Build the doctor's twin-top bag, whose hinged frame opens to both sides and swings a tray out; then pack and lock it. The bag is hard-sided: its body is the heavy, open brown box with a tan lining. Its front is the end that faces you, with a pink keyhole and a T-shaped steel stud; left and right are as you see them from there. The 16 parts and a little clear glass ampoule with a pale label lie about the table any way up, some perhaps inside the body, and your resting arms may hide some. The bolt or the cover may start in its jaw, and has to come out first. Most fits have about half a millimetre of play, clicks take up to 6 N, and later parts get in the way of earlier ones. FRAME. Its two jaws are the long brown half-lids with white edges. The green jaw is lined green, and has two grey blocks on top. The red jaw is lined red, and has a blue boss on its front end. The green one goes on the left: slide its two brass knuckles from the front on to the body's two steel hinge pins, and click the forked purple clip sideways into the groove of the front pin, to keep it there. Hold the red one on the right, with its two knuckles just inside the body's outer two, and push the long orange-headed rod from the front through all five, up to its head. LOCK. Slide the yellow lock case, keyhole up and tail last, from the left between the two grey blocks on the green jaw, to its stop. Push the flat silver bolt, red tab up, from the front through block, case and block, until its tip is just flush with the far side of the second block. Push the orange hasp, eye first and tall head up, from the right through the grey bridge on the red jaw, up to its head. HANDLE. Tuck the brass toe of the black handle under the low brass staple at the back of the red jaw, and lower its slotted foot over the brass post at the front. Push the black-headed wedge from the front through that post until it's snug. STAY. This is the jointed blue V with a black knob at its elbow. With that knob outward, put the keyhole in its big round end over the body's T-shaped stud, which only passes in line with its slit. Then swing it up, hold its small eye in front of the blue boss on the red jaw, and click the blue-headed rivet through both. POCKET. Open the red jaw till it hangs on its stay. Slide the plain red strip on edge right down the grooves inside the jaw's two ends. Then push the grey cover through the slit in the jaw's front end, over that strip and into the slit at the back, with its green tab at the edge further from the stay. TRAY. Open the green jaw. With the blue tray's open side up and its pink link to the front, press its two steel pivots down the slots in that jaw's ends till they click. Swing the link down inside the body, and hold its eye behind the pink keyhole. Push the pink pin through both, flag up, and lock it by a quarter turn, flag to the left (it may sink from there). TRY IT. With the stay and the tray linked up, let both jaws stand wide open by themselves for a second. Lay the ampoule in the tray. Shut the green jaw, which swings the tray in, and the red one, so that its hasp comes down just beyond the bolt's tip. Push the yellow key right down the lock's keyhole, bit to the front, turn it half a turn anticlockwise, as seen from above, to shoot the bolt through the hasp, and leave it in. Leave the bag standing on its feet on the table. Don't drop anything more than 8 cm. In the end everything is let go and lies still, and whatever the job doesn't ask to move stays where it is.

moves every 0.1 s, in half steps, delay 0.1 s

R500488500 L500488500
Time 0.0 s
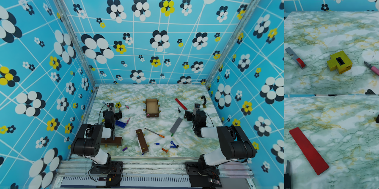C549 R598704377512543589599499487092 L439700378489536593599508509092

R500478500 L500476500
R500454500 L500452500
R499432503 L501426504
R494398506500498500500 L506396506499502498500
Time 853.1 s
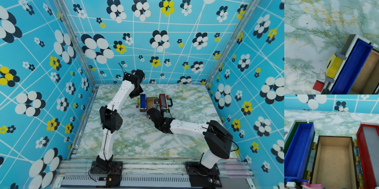C549 R524681373489545589599510507017 L478671392493594533584488553000

R571488535473490572500 L327470518513418506500
R571492532476488573500 L330490507507420510500
R570494530478488576500 L331508494500420512500
R571496528482486579500 L336532483494422513500
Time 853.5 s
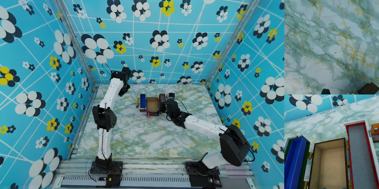C549 R537678378474549583591542504017 L456670395479593531560487579000

R571494528486484581500 L339556474488424515500
R574500526491480580512 L347582464480428518530
R576502524493476581512 L356596458474432519530
R569522524497472576506 L364604453479436519521
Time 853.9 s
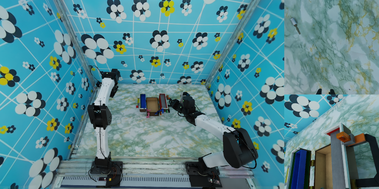C549 R554680383456544578567574497025 L432678393464592516527493596019

R562546526497470569500 L371606449483440518500
R535564517501472549500 L392596451492450517500
R515560509508478533500 L413584469504458517500
R495536503514484517500 L439566483507470514500
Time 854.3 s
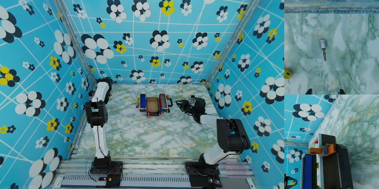C549 R566692388437531571538592493028 L413697385455589493496505600030

R488524503517488508500 L454552492508478512500
R492514510517494503500 L465534497508486509500
R494514513513498501500 L472532494504490507500
R494512513509500499500 L477528491501494504500
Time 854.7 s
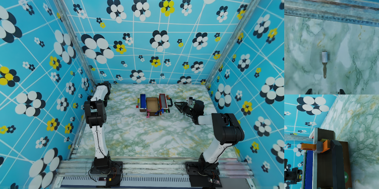C549 R564695388432525569534594499028 L409704384453588493488501599030

R494510513508500497500 L480520492499494506500
R502508513508502497500 L481512489498496504500
R507508514508504497500 L481510486495496503500
R509506513508504497500 L483510482493496504500
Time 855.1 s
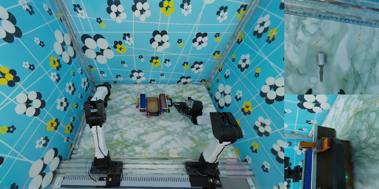C549 R562695388431525568533594500028 L409706386452588495487498599030

R509506513507504496500 L483508482493496504500
R509508513507504496500 L483508482492496503500
R509508513505504497500 L485508481492496503500
R510508512505504497500 L485508481492498503500
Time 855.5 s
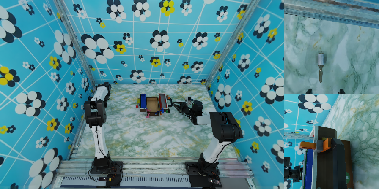C549 R562695388431524568533594500028 L409706386452588495487498599030

R510508512505504497500 L483506482492498503500
R510508512505504497500 L483506482492498503500
R510508512507504496500 L485506481492498503500
R510508512507504496500 L485506481492498503500
R509506511505504497500 L485506481492498503500
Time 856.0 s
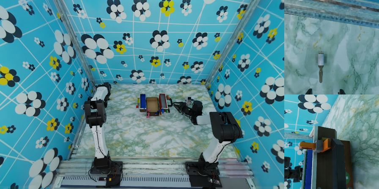C549 R562696389431524568533594500028 L409706386452588495487498599030

R509504511507504496500 L485506481492498503500
R509502511507504496500 L485506481492498503500
R509504511505504497500 L486506483494498502500
R509504511505504497500 L490502488
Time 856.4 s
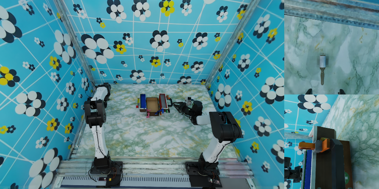C549 R562696389431524568533594500028 L407707384452587493486500599030

R509504511505504497500 L495500492
R509504511505504497500 L499498496
R509504511505504497500 L499498496
R508504509505504497500 L499498496
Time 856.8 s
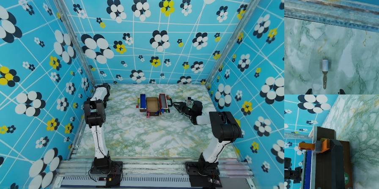C549 R562696389431524568533594500028 L407707384452587493485500599030

R509500506505502497500 L499498496
R506498506 L499498496
R505498504 L499498496
hold
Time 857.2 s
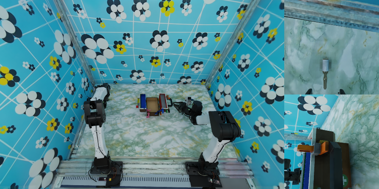C549 R562696390432524569534594501028 L407707384451587492485500599030

L499496498
L499496498
L496506498
L491514497
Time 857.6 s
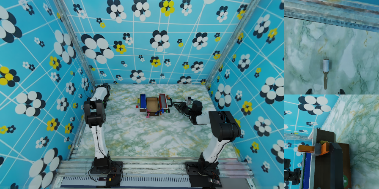C549 R562696390432524569534594502028 L407707383451587492485501599030

L482532495
L477538498
L478534503
L482528509
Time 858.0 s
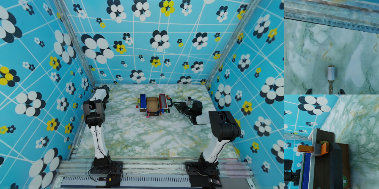C549 R562696390432524569535594502028 L404712381452587490485503599030

L485526510504502502500
L488528508
L487526506
L490520507
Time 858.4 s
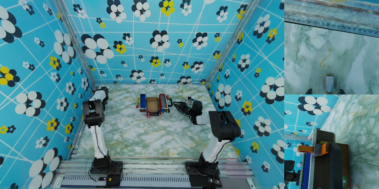C549 R563696390432524569535594502028 L402715381451587491485502599030

L490518507
L489518505
L489520502
L491518504
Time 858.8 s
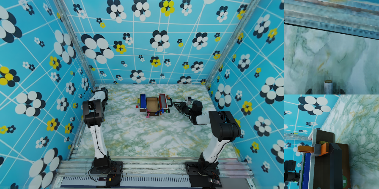C549 R563696390432524569535594502028 L401718381451587492485501599030

L493512504
L497508507
L499506506
L499506503
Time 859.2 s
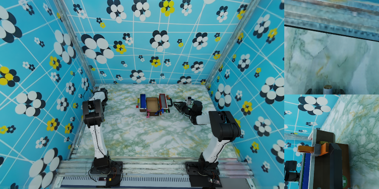C549 R563696390432524569535594502028 L400719381451587492485501599030

L499506503
L499506503
L499504503
L499504503
L499504503
L499504503
L499504503
L499504503
L499504503
L499504503
L499504503
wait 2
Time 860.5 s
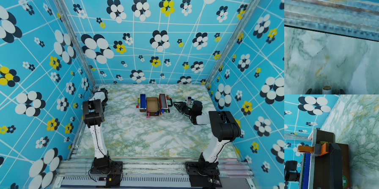C549 R563696390432524569535594502028 L400719382451587492486501599030

hold
L504500502500500500495
L505500504500502500495
L507500503500502500495
L506500501500502500495
L506498501500500500495
